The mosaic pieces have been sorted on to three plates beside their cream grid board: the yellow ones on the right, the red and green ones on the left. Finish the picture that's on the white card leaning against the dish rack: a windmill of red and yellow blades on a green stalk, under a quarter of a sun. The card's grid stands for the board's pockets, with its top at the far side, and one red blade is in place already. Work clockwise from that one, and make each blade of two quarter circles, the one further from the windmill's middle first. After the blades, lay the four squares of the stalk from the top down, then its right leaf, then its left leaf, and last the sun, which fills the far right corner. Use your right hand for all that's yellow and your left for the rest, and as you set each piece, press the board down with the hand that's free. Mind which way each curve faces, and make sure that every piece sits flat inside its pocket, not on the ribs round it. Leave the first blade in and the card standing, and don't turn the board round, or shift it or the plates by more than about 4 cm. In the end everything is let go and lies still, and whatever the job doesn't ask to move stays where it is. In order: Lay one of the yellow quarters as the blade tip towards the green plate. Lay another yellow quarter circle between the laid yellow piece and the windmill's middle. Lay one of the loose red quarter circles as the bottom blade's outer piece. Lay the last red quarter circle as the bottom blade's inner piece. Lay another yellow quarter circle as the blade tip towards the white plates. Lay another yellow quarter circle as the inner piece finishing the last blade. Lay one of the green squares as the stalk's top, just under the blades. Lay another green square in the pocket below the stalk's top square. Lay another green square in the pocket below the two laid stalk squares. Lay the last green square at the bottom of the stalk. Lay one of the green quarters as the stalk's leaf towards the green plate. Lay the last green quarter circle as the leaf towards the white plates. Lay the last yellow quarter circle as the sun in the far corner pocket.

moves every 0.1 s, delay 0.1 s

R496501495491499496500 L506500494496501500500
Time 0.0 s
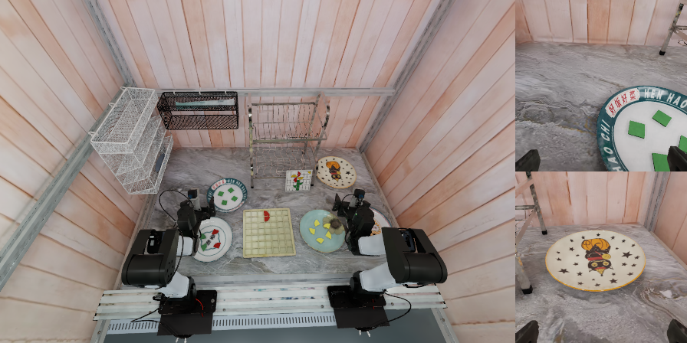C552 R601697371514521597599498486092 L441701370504527596600494498093

R492502489483498491500 L513500488491502501500
R488500483474496486500 L523498479485503501500
R486504479468495483500 L530500472480504501500
R485518472460494482500 L537507464473504501500
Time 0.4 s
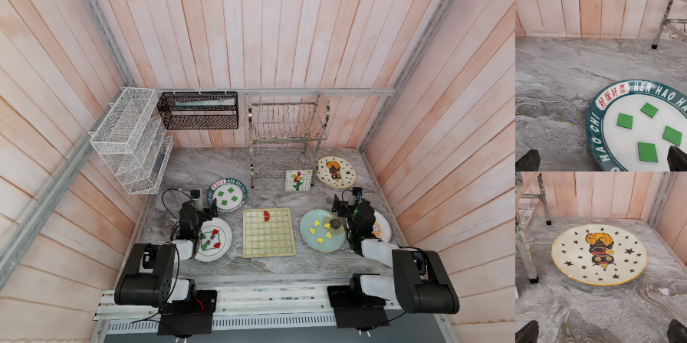C552 R597692369512531594599488491092 L448698365508534594600495493093

R485531464454493481500 L540513458467504502500
R486534458452491481500 L546519447462504503500
R487530455454490481500 L547523439459504504500
R487524453456488482482 L545527435458503504469
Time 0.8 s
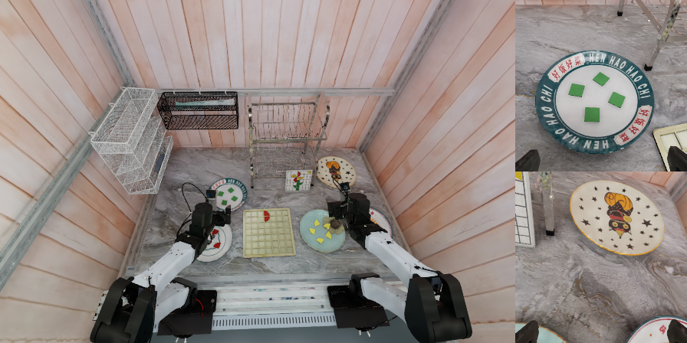C552 R590696362511563577595472509092 L468698353519558579598491483093

R487522453457487483482 L541528435458502504469
R488522454457485485471 L533530441461502504460
R488520454458484487480 L529531447463502504469
R488519455459482489470 L519533459468502502460
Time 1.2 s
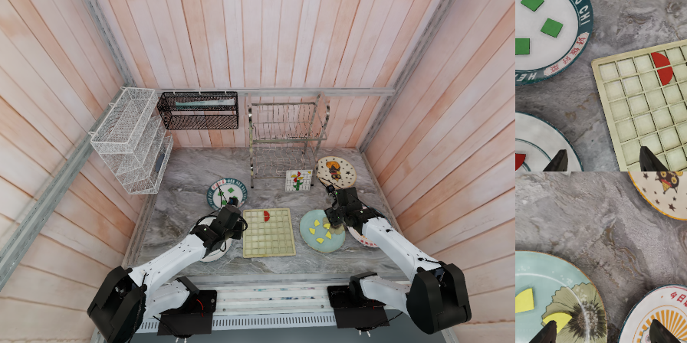C552 R584701352512586549588467535056 L484705336522584550597487478036

R487518456460481492480 L515532469473502500470
R487520458460479495490 L509528480482501499483
R487520460460478497500 L507522488490501498500
R489523466464479499500 L505512494496500497500
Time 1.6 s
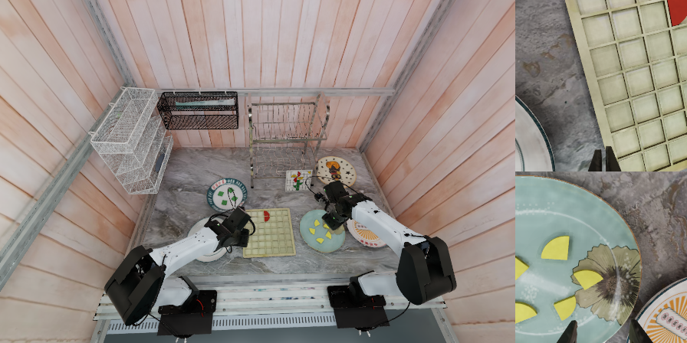C552 R580708344514598517576479561037 L487715329522593530597484480003

R490525471467481501500 L503506497
R494523477477486502500 L503502498
R496519483486491502500 L502501499
R498508488493495502500 L501501498
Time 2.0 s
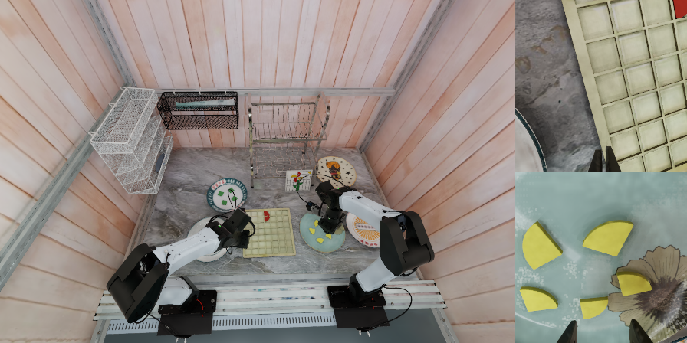C552 R578716339513599495567495574037 L487716329523592530596483480003

R499504490495497501500 L501502498
R500502490495498501500 L500502498
R500502490495499501500 L499502498
R500502489495499500500 L499502499
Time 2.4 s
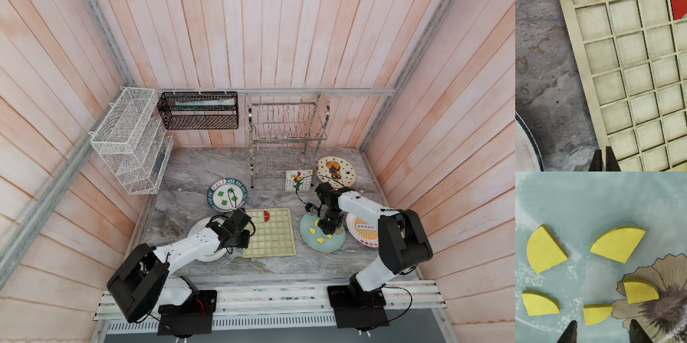C552 R578717339512599495566496575037 L487717329524593530596482480003

R500502489494499500500
R501502490495499500500
R501501491496499500500
R501500494497499500500
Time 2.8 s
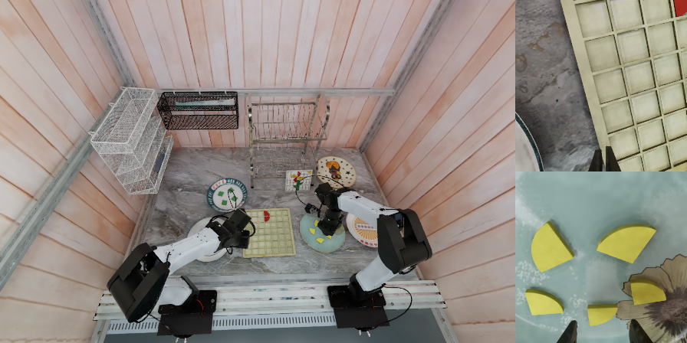C552 R578718338511599492565498576037 L487717329523593529596482480003

R501499496
R501499499
hold
hold
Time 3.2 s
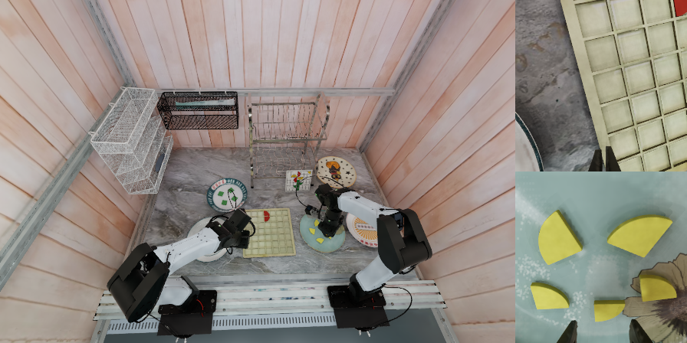C552 R578718336512599490564500576037 L487717329523593529596482480003

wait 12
R502502503 L506505500
R505505504500499500500 L511511501
R505507503 L510512501
R504508503 L507509502
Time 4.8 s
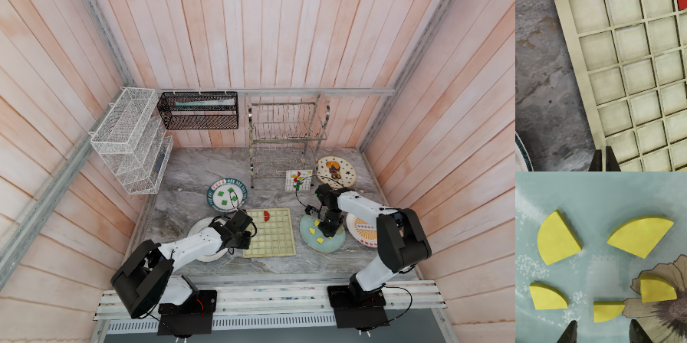C552 R578718337512599490564501577037 L489720328523594527596482480003

R502507502 L503505504
R502506500 L502504504
R502506499 L502505503
R503507498 L501506502
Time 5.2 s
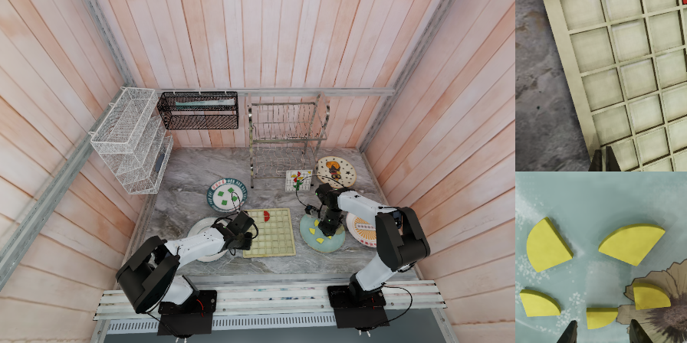C552 R578719338511599491563500578037 L490722328524593528596482480003

R503509497 L501507502
R503510496 L500510501
R503511496 L499510500
R503511496 L498510499
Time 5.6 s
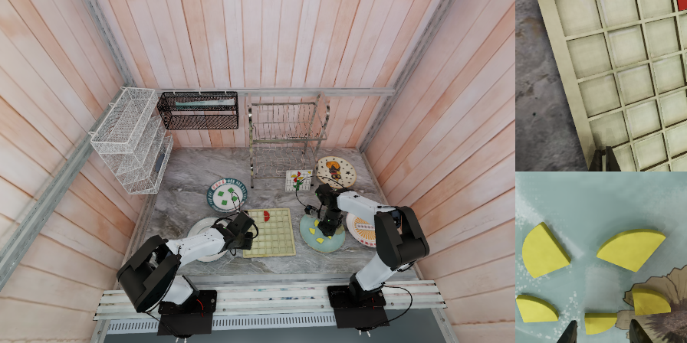C552 R578720338511599491563500578037 L491722329525592530596480480003

R503509496 L497510498
R503507496 L496510497498500502500
R503506496 L496510497498500503500
R503505496 L495510495497500503500
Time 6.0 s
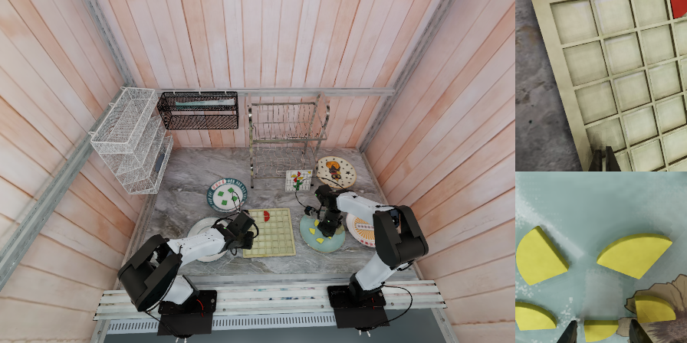C552 R578721338511599491563500578037 L491722331526591531596480479003

R503505496 L494508493497500503500
R503505496 L493508493497500503500
R503504496 L494508493497500503500
R502503497 L494508493497500503500
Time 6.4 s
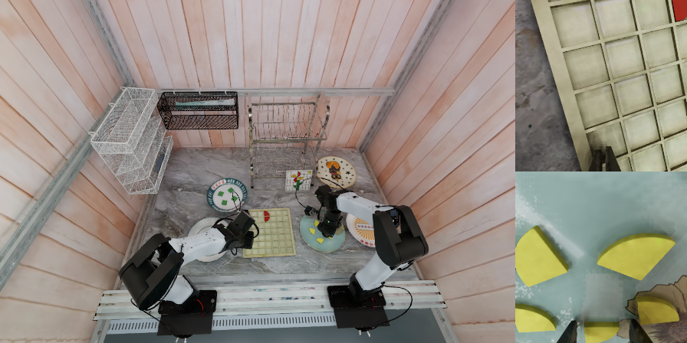C552 R578722338511599491563500578037 L491723331526591532596480480002

R502503497 L494508493497500503500
R502498497 L492510491496500504500
R502493497 L491513489495500504500
R503493496 L489515487494500505500
R503493495 L488517485493500506500
R503493496 L487517485493500506500
R502494497 L488517485493500506500
R501494498 L488517485493500506500
R501494498 L488517485493500506500
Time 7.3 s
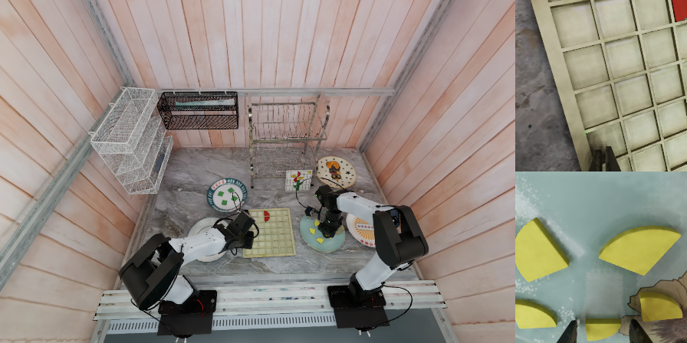C552 R579722337511599490563501577037 L491723331526591532596480480002

R501494498 L488517485493500506500
R501494499 L488517485493500506500
R501496499 L488517485493500506500
R501498500 L488517485493500506500
L488517485493500506500
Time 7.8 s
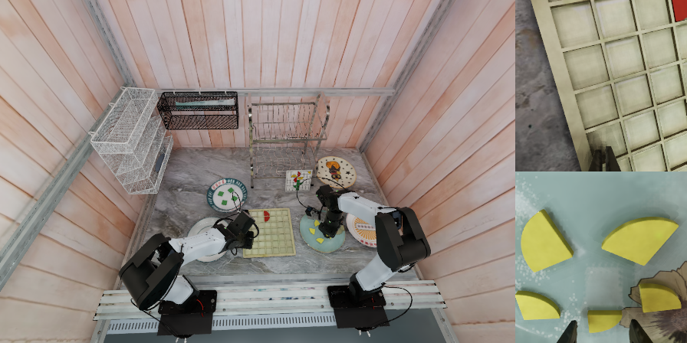C552 R579720337511599490563500577037 L491723331526591532596480480002

L488517485493500506500
L488517485493500506500
R500503502 L486518484492500507500
R501507503501501500500 L485519483492500507500
R501508503 L483519481491500508500
R500510502 L482520480490500509500
R499509502 L482520480491500508500
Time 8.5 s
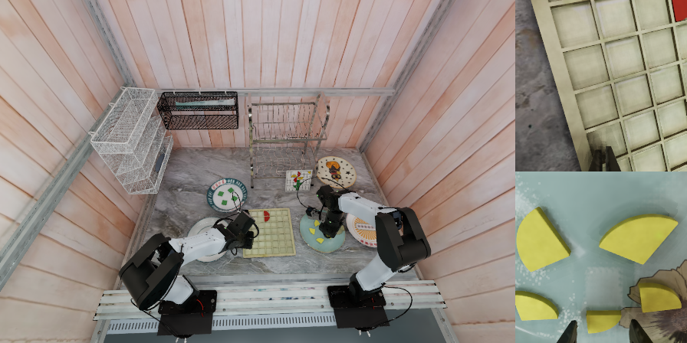C552 R579721337511599491564500577037 L491723331526591532596480480002

R499507502 L483519481491500508500
R499506502 L483519481491500508500
R499506502 L483519481491500508500
R499506502 L483519481491500508500
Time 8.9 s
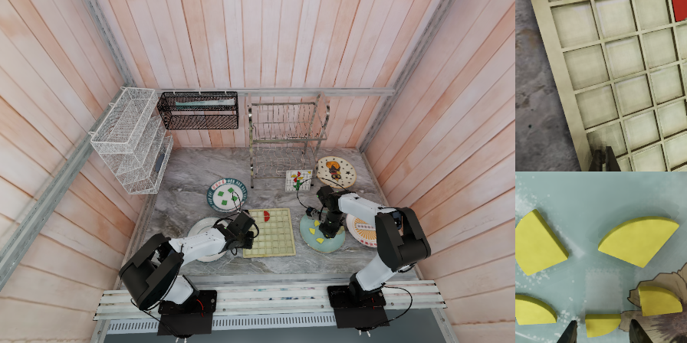C552 R579721337511599491564500577037 L491723331526591532596480480002

R499506502 L483519481491500508500
R500506501 L483519481491500508500
R500504500 L483519481491500508500
R500504499 L483519481491500508500
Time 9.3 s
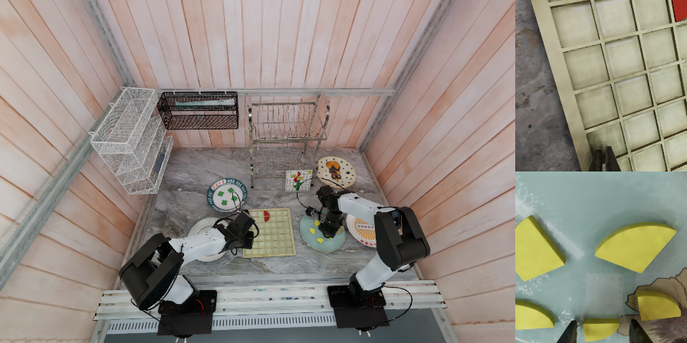C552 R579722337511599492564500577037 L491723331526591532596480480002

R500504499 L483519481491500508500
R500504500 L483519481491500508500
R500505500 L483519481491500508500
R500505500499500500478 L483519481491500508500
R500505500499500500478 L483519481491500508500
R500505499499500500487 L483519481491500508500
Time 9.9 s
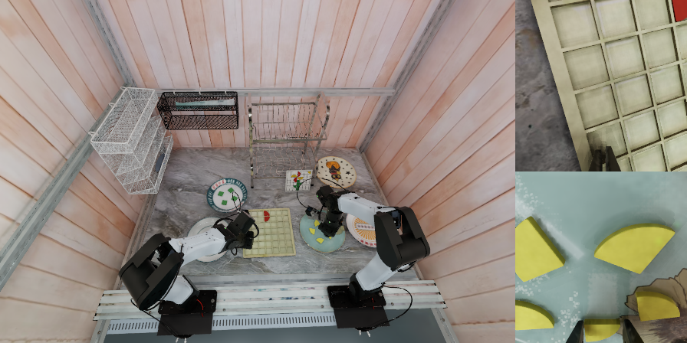C552 R579722338511599492564500577024 L491723331526591532596480480002

R500505499499500499491 L483519481491500508500
R500505499499500499491 L483519481491500508500
R500505499499500499491 L483519481491500508500
R500496499 L483519481491500508500
R500488499 L483519481491500508500
R495476500500503500490 L483519481491500508500
R489465502501505500490 L483519481491500508500
R473460508505513500490 L483519481491500508500
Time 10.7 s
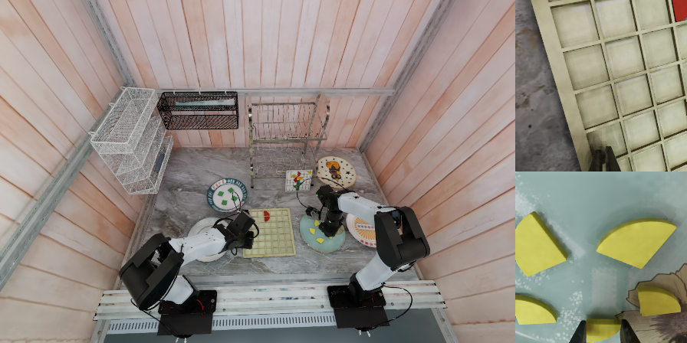C552 R579719338511599490565500576024 L491723331526591532596480480002

R459460509508519500490 L483519481491500508500
R444466510510525500490 L483519481491500508500
R437473511510530501490 L483519481491500508500
R432482513510534502490 L483519481491500508500
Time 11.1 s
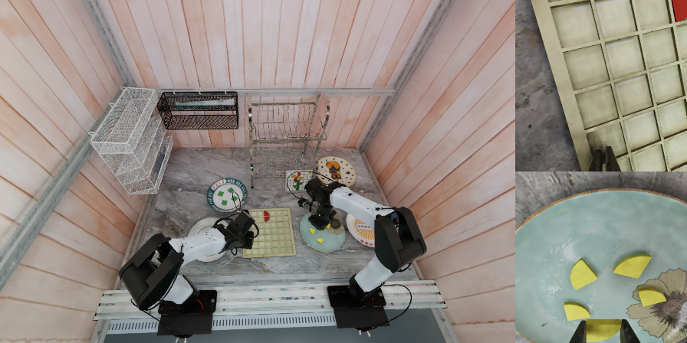C552 R562710342510599499576493565024 L491723331526591532596480480002

R430489515509536502490 L483519481491500508500
R433493515510537503490 L483519481491500508500
R435494517511536504490 L483519481491500508500
R444498516511535504490 L483519481491500508500
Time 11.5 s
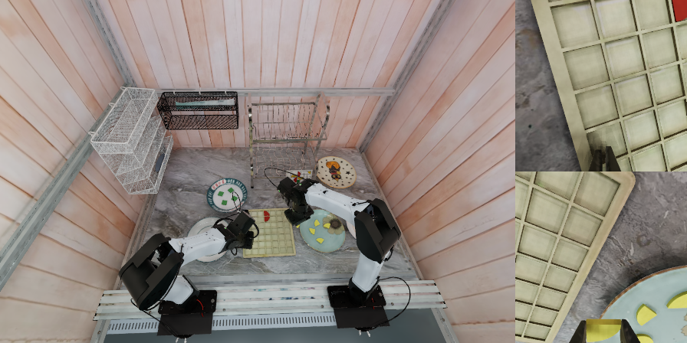C552 R539711346509600503591491540024 L491723331526591532596480480002

R449500517512533504490 L483519481491500508500
R460506515511531505490 L483519481491500508500
R468509514511528505490 L483519481491500508500
R479510512509520504490 L483519481491500508500
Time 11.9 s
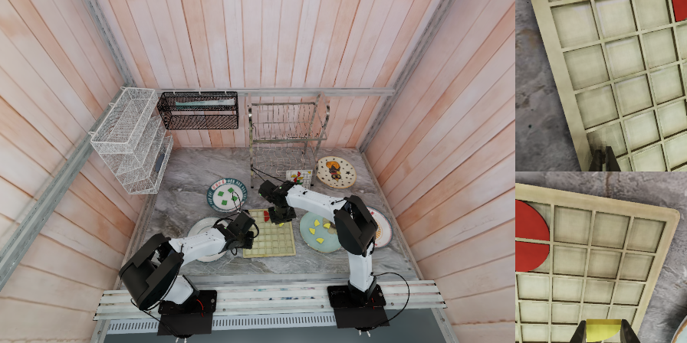C552 R526716348508599508599491513024 L491723331526591532596480480002

R486508511508513503490 L483519481491500508500
R490502510507508503490 L483519481491500508500
R493497507506505502490 L483519481491500508500
R496495504504503501490 L483519481491500508500
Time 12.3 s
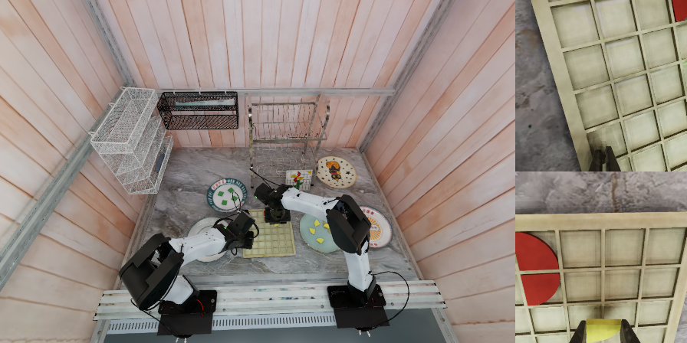C552 R524719350507599511600493503024 L491723331526591532596480480002

R497495503503501500490 L483519481491500508500
R498495502503501500490 L483519481491500508500
R498495502 L483519481491500508500
R498495502 L483519481491500508500
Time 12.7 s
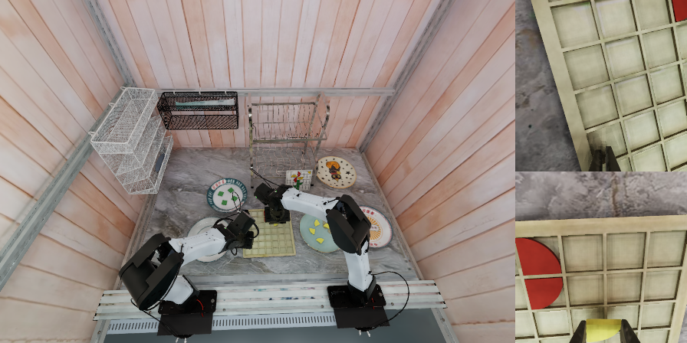C552 R523719350507599513600493501024 L491723331526591532596480480002

R498496501 L483519481491500508500
R499496502 L483519481491500508500
R499496502 L483519481491500508500
R499496502 L483519481491500508500
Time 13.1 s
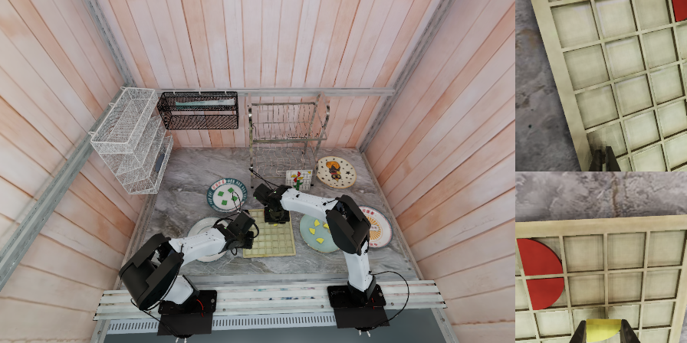C552 R523719350507599514600492501024 L491723331526591532596480480002

R499496501 L483519481491500508500
R499496501 L483519481491500508500
R499496501 L483519481491500508500
R499496501 L483519481491500508500
R499497501 L483519481491500508500
R499497501 L483519481491500508500
R499497501 L483519481491500508500
R499497501 L483519481491500508500
R499497501 L483519481491500508500
R499497501 L483519481491500508500
R499498501 L483519481491500508500
L483519481491500508500
L483519481491500508500
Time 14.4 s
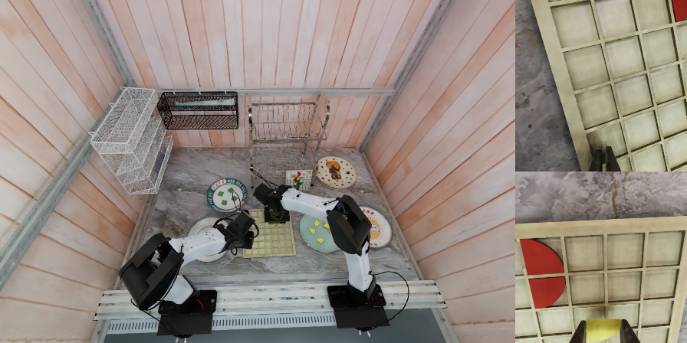C552 R523718351507599514600493501023 L491723331526591532596480480002

L483519481491500508500
R498503500 L483519481491500508500
R497507500 L483519481491500508500
R497509500 L483519481491500508500
R498511499 L483519481491500508500
R499511498 L483519481491500508500
R501511497 L483519481491500508500
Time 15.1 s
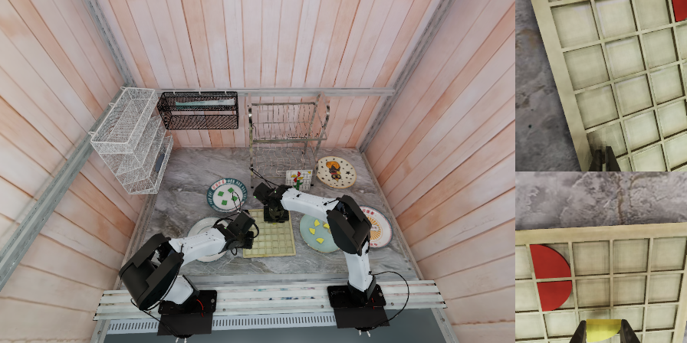C552 R522718352505599516600495501023 L491723331526591532596480480002

R502512496 L483519481491500508500
R502512495498500498490 L483519481491500508500
R502512495498500498490 L483519481491500508500
R503512495497500497490 L483519481491500508500
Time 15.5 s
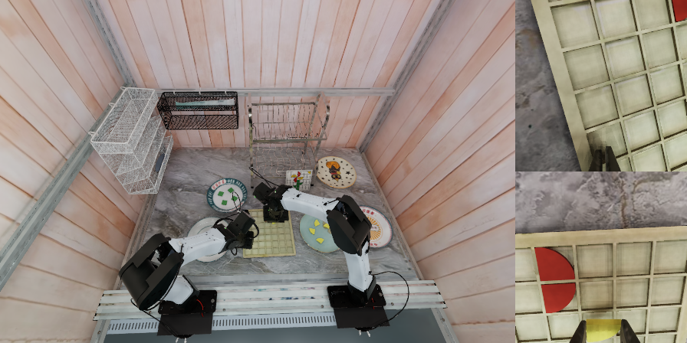C552 R521718352504599517600496501023 L491723331526591532596480480002

R504512494497500497490 L483519481491500508500
R504511495497500497490 L483519481491500508500
R504510495497500497490 L483519481491500508500
R502507497 L482519481491500508500
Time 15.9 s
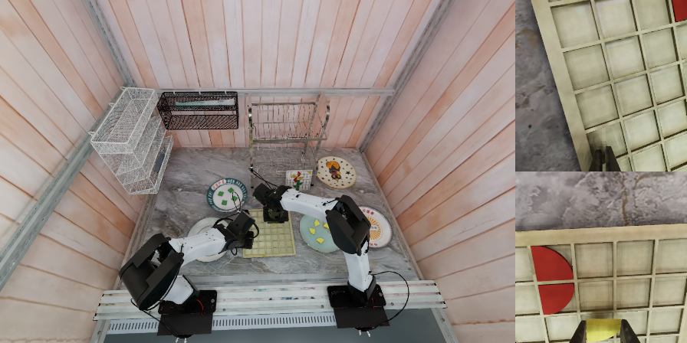C552 R522720351506599515600494501023 L491723331526591532596480480002

R502503498 L483519481491500508500
R501501498 L483519481491500508500
L483519481491500508500
L482519481491500508500
L483519481491500508500
L483519481491500508500
L483519481491500508500
L482519481491500508500
L483519481491500508500
L483519481491500508500
R501499499 L483519481491500508500
L483519481491500508500
R498499497 L483519481491500508500
R496499494 L483519481491500508500
R493499492 L482519481491500508500
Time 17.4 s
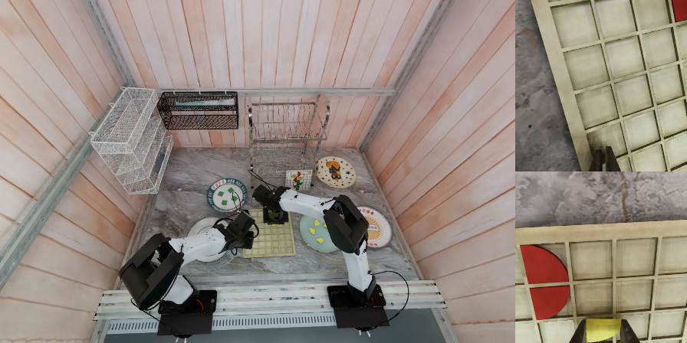C552 R522721350507599514600492501023 L491723331526591532596480480002

R491499493 L482519481491500508500
R491499496 L483519481491500508500
R492499496 L483519481491500508500
R492500496499500503490 L483519481491500508500
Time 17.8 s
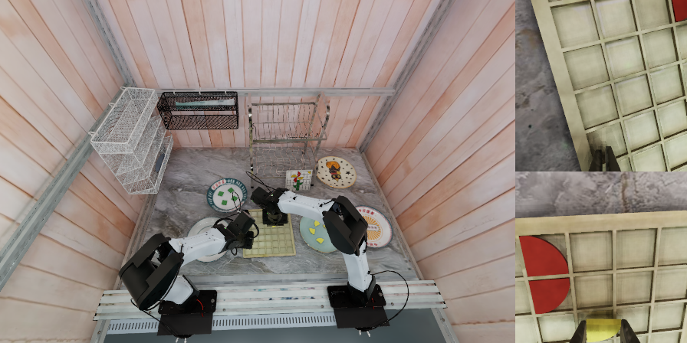C552 R522721350509598516600490500023 L491723331526591532596480480002

R492500497499500503490 L483519481491500508500
R492500497499499503490 L483519481491500508500
R492500497499499503490 L483519481491500508500
R493500497499499503490 L482519481491500508500
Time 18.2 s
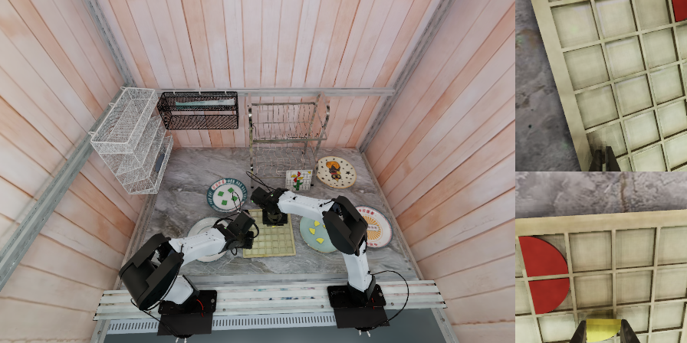C552 R522721350509598516600491500023 L491723331526591532596480480002

R493500497499499503490 L483519481491500508500
R494500497 L483519481491500508500
R495500497 L483519481491500509500
R497500497 L482519481491500509500
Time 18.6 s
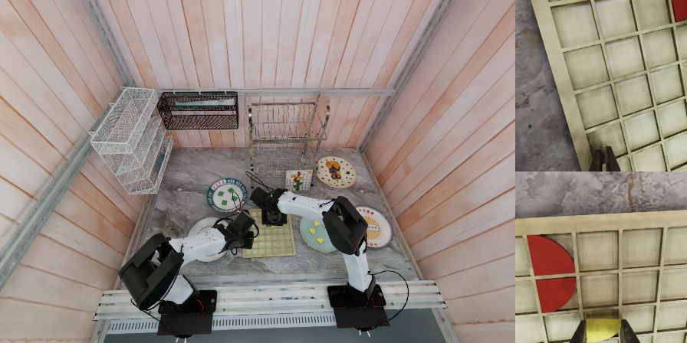C552 R520721349508598517600492500023 L491723331526591532596480480002

R498500497 L482519481491500508500
R499500497 L483519481491500508500
R499500497 L483519481491500508500
R499500497499500501514 L483519481491500508500
R499500498499500501511 L483519481491500508500
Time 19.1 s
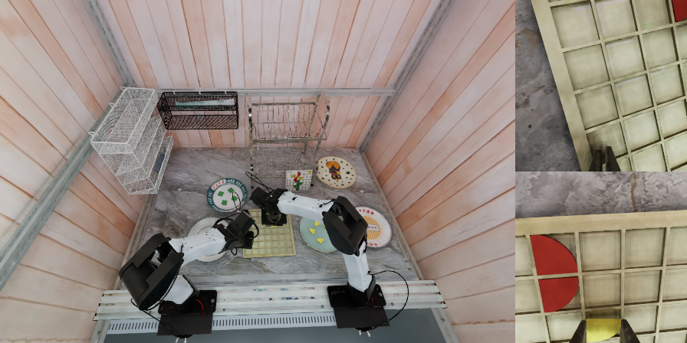C552 R520721349507598516600493500026 L491723331526591532596480480002

R499500498499500501508 L483519481491500508500
R506499508503502498500 L483519481491500508500
R510499513505503497500 L483519481491500508500
R510499513505502497500 L483519481491500508500
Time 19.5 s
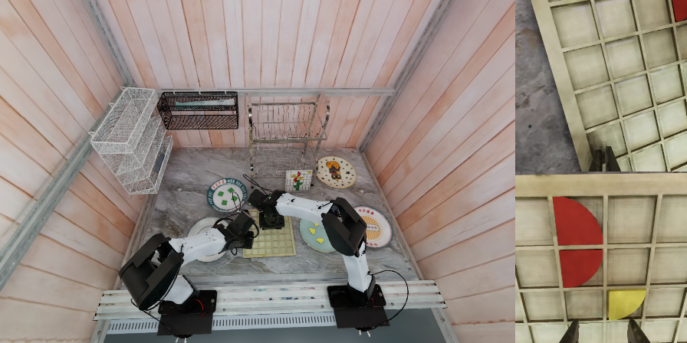C552 R517721345503599510600496503034 L491723331526591532596480480002

R509499512505502497500 L483519481491500508500
R506498511504502498500 L483519481491500508500
R502498507503501499500 L483519481491500508500
R499498504 L483519481491500508500
